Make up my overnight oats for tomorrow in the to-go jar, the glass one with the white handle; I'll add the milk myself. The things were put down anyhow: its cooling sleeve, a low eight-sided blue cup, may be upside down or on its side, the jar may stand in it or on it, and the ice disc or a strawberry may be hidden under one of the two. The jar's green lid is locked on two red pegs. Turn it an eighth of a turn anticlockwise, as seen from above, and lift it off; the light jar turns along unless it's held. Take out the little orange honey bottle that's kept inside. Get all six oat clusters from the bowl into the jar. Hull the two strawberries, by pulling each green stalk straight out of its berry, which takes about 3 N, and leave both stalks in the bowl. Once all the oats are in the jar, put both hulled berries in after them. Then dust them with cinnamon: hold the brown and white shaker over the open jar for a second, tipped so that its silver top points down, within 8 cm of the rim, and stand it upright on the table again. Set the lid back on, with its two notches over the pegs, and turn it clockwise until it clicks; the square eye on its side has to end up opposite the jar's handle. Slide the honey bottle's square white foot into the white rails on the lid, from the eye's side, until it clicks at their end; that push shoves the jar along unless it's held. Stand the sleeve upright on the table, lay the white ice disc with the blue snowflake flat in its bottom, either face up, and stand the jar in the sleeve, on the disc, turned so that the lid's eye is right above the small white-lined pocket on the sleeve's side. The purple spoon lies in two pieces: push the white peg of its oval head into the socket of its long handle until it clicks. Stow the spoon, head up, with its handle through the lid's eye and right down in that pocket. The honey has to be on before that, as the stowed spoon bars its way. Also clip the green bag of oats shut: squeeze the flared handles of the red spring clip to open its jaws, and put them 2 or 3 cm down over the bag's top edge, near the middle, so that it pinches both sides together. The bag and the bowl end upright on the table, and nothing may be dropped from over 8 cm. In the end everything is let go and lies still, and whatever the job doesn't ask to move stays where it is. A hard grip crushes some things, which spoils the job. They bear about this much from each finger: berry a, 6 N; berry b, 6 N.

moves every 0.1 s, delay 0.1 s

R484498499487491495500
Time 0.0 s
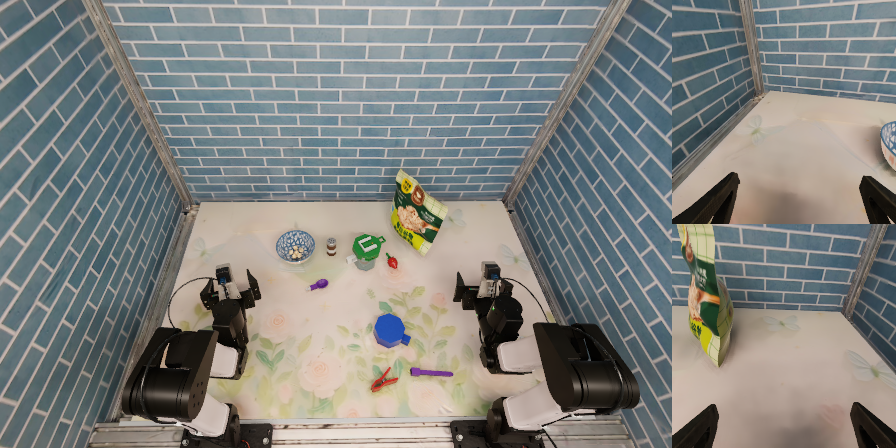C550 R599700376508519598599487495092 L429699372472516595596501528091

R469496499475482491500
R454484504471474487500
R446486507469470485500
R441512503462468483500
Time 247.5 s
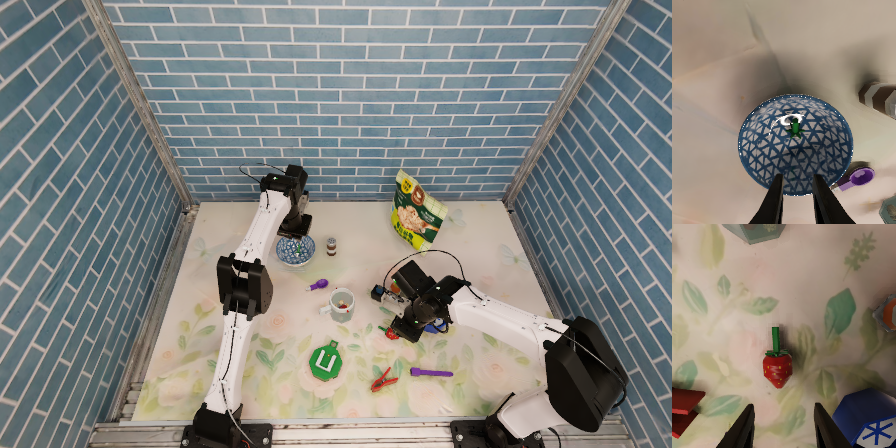C550 R542713345479597515552498586041 L470704403504599514597500476023

R498507495498498500500 L500503500
R499507495497498500500 L500503500
R499507496497498500500 L500503500
R499507495497498500500 L500503500
R499507495498498500500 L500503500
R499507495498498500500 L500503500
R499507495498498500500 L500503500
R499507495498498500500 L500503500
R495514497498497500500 L500503500
R490521498498496500500 L500503500
R492519499498497500500 L500503500
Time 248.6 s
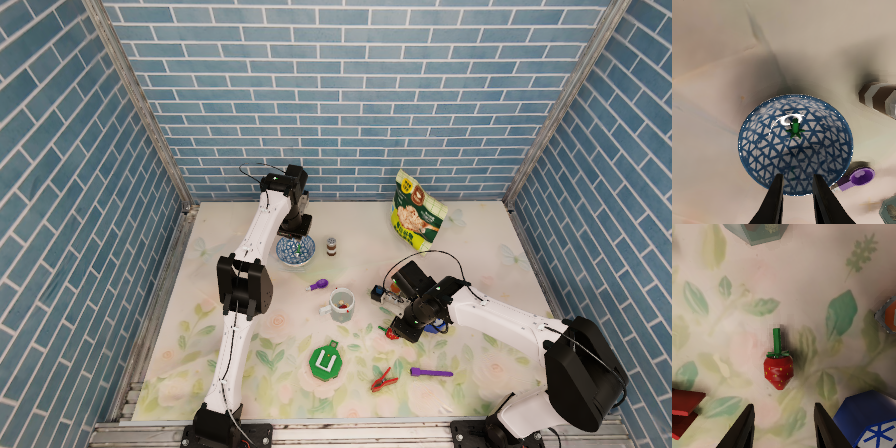C550 R541714345479597515551498586041 L470704403504599514597500476023

R494515498498497499500 L500503500
R494516498 L500503500
R493519499 L500503500
R494522499 L500503500
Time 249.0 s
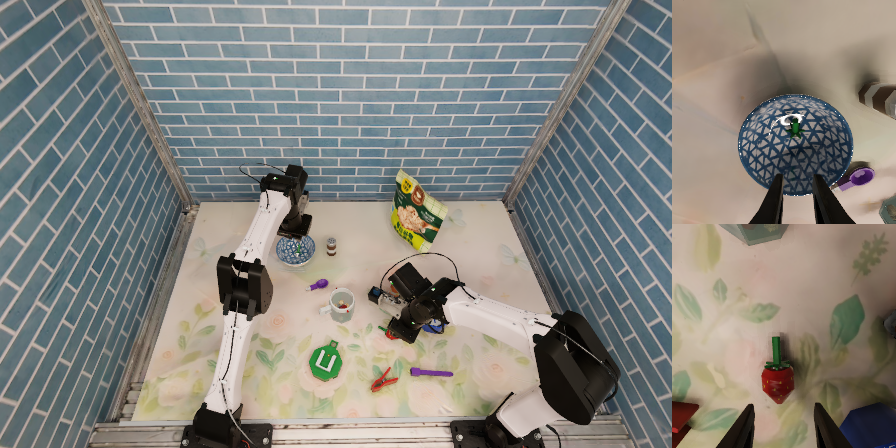C550 R540717345479597514551499586041 L470704403504599514597500476023

R495519498 L500503500
R495516498 L500503500
R495515498 L500503500
R496517497 L500503500
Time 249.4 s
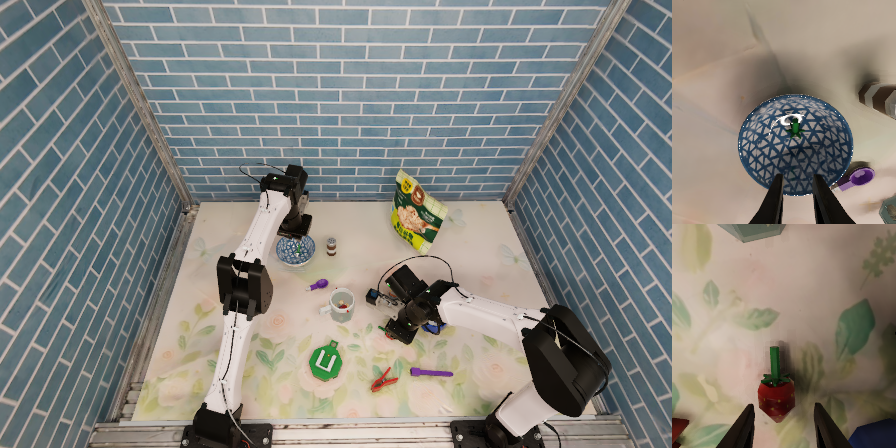C550 R539721346479597514551499586041 L470704403504599514597500476023

R497518496 L500503500
R497517496 L500503500
R496515496 L500503500
R497513496 L500503500
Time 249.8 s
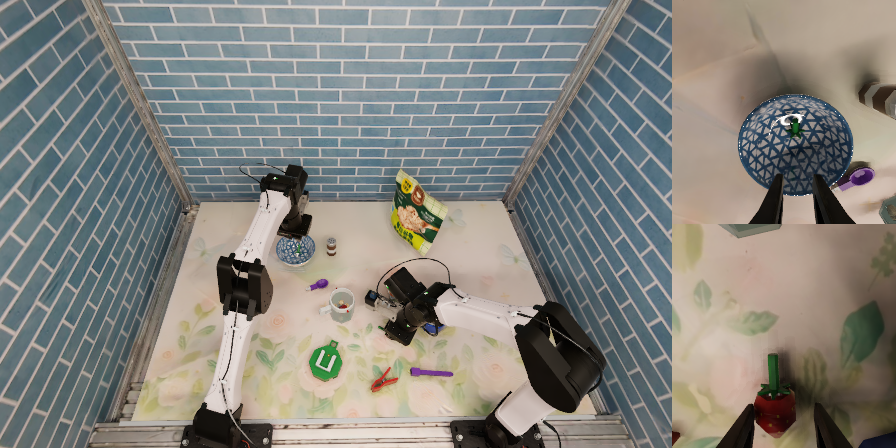C550 R539723347479597514551499586041 L470704403504599514597500476023

R497511496 L500503500
R498509495 L500503500
R499509495497498499500 L500503500
R499509494497498499500 L500503500
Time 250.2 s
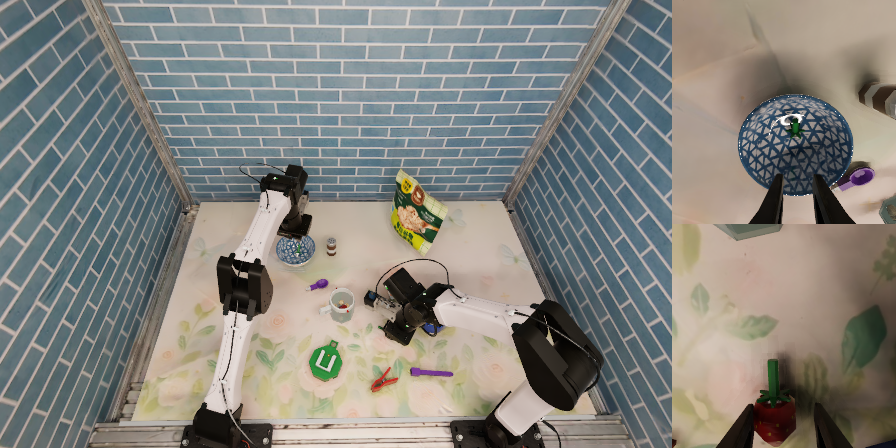C550 R538724347478597514550499586041 L470704403504599514597500476023

R499509494497498499500 L500503500
R499509494498499499500 L500503500
R499509494498499499500 L500503500
R499509495497499499500 L500503500
R499508495497498499500 L500503500
R499508495498498499500 L500503500
R499507495498499499500 L500503500
R499507495 L501503500
R499507495498499499500 L501503500
R499507495498498499500 L500503500
R499507495498498499500 L500503500
R499507495498499499500 L500504500
R499507495 L500504500
R499507495498499499500 L500504500
R500507495498499499500 L500504500
R500507495498499499500 L500504500
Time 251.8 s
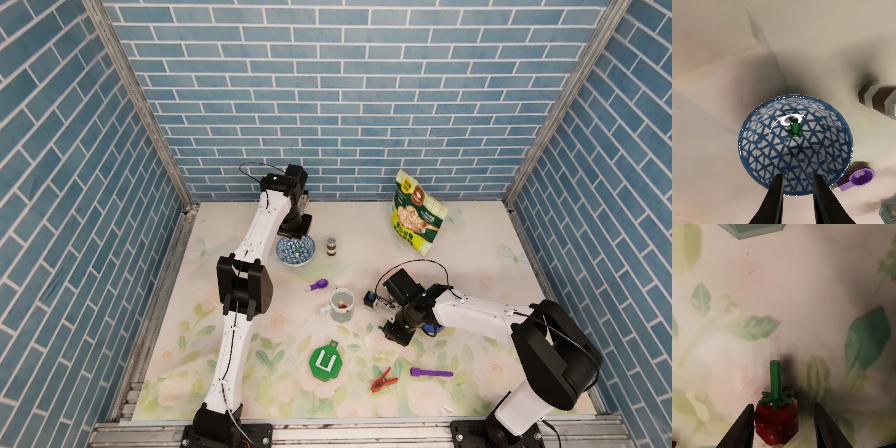C550 R538725347478597514550499587041 L470704403504599514597500476023

R500506496 L500504500
R499504497 L500504500
R499504498 L500504500
R499504497 L500504500
R497505497 L500503500
R495505497498500499500 L500503500
R496505497 L500503500
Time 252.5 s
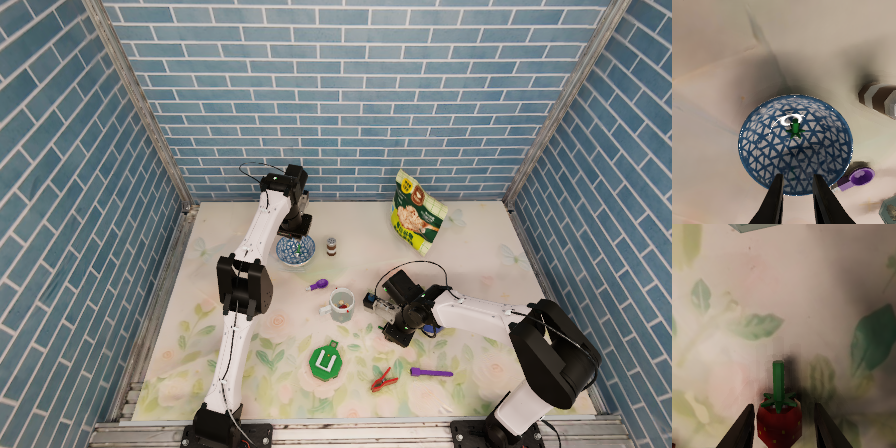C550 R538726346479597513549499587041 L470704403504599514597500476023

R497504498 L500505499
R498501500 L500506498
R498500501 L500507498
R498498502 L499507498
R498496503 L499507498
R498496503500501500491 L499507498
R498496502500501500491 L500507498
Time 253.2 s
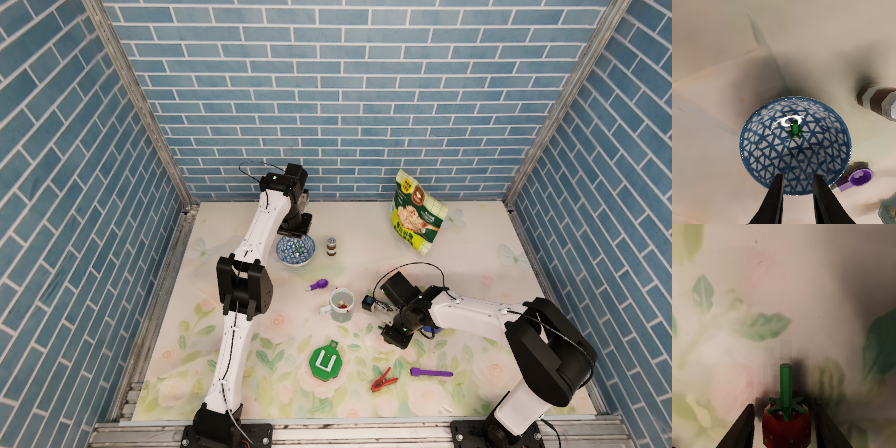C550 R538727345479597512549500587039 L470703404504599515597500476023

R498497502500501500495 L500507498
R498497502 L500507498
R499497502 L499507498
R498497502 L499507498
R498497502500501500494 L499507498
R498497502500501500494 L500507498
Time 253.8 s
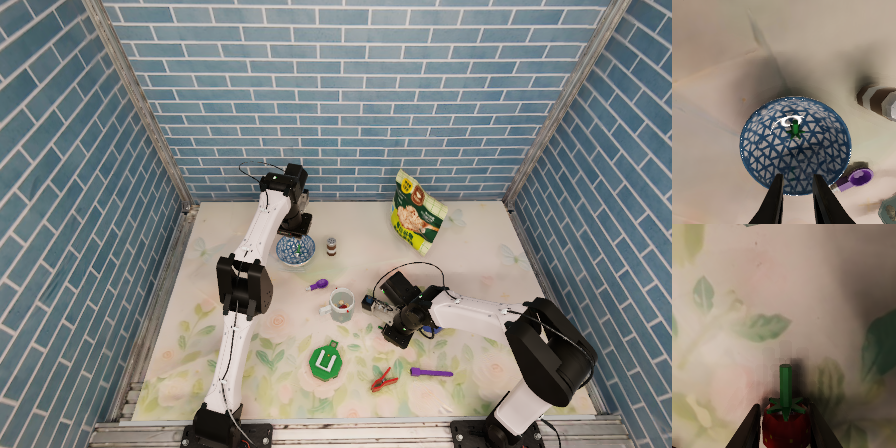C550 R537727345479597512549500587032 L470703404504599515597500476023

R498497502 L500507498
R498497502 L500507498
R499497502 L499507498
R499498501 L499507498
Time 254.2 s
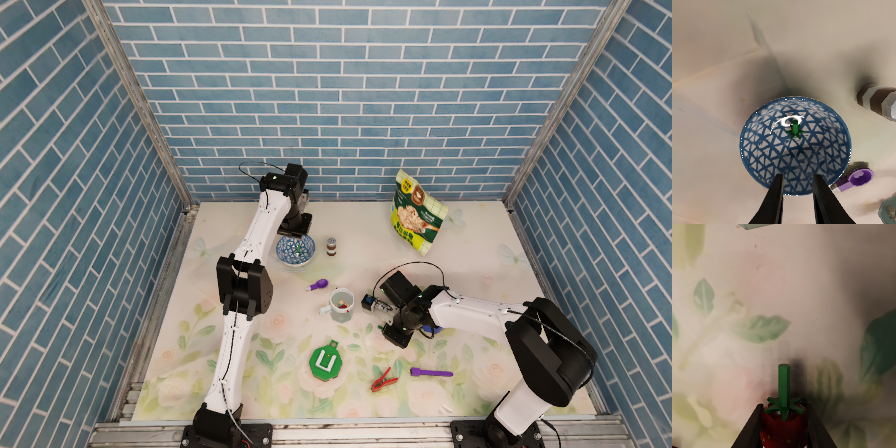C550 R537726345479597512549500587028 L470703404504599515597500476023

L500507498
L500507498
L500506498
L499507498
L499507498
L499507498
L500507498
L500507498
L500507498
L500507498
L499507498
L499507498
L499507498
L500507498
L500507498
L500507498
L499507498
L499507498
L499507498
L500506498
L500507498
L500507498
L499507498
L499506498
L499507498
R502473497498500499500 L515476483497500486500
R504446495497500498500 L530445468496499473500
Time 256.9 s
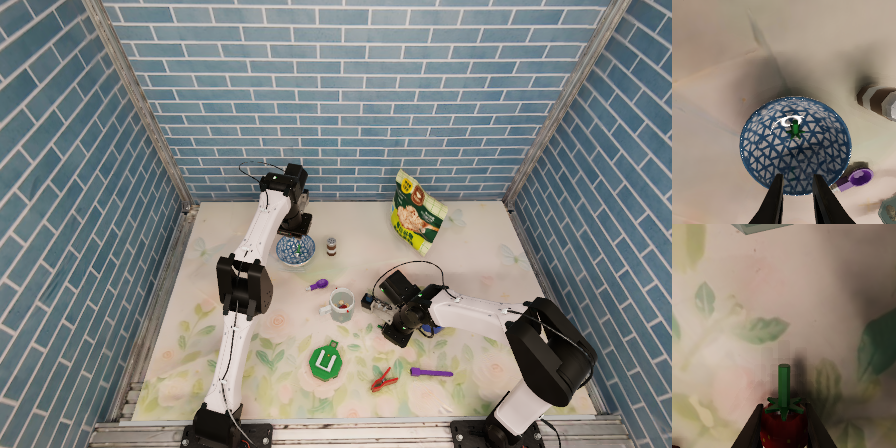C550 R537726345480597512550500587028 L470704404504599515597499476023

R499426500499500502500 L544425455496500460500
R495418502502500506500 L550409448499499452500
R480436514504500516500 L549433437497500449500
R464456527505499526500 L549463437497501448500
